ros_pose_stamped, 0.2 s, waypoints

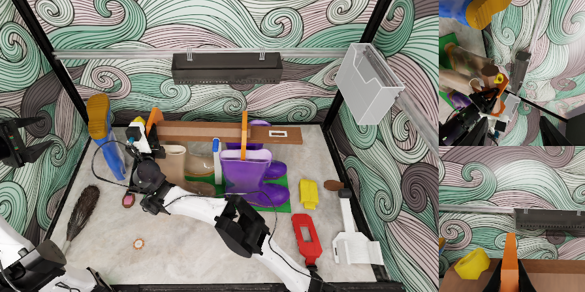R 399 157 349, 97 -6 25, -7 -100 4, 14. L 285 372 457, 82 -43 -37, 44 7 89, 57. Camera -127 -56 888, 64 1 -77, 0 -100 -1
right_pose: {position: {x: 0.3993, y: 0.1573, z: 0.3491}, orientation: {x: 0.613, y: -0.004, z: 0.789, w: 0.041}}
right_gripper: {position: 0.0140}
left_pose: {position: {x: 0.2851, y: 0.3725, z: 0.4573}, orientation: {x: 0.643, y: 0.522, z: 0.222, w: 0.514}}
left_gripper: {position: 0.0570}

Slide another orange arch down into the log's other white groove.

right_pose: {position: {x: 0.4003, y: 0.1583, z: 0.3381}, orientation: {x: 0.616, y: -0.004, z: 0.787, w: 0.043}}
right_gripper: {position: 0.0000}
left_pose: {position: {x: 0.2850, y: 0.3724, z: 0.4574}, orientation: {x: 0.643, y: 0.522, z: 0.222, w: 0.514}}
left_gripper: {position: 0.0577}
